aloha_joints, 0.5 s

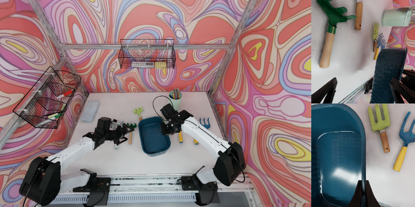R joints 35 82 70 -60 -2 24, 254 -121 171, 23 21 -95, 21 -96 -16, 6. L joints -19 70 34 -10 34 -58, 259 111 126, 34 -72 -60, 24 -55 80, 96. Camera -126 -54 899, 64 -1 -77, -1 -100 0
[-0.332, 1.225, 0.589, -0.176, 0.601, -1.008, 1.00, 0.613, 1.431, 1.224, -1.046, -0.037, 0.411, 0.06]

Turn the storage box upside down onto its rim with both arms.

[-0.262, 1.288, 0.364, 0.613, 1.015, -1.325, 1.00, 0.689, 1.366, 1.274, -1.082, 0.061, 0.709, 0.00]
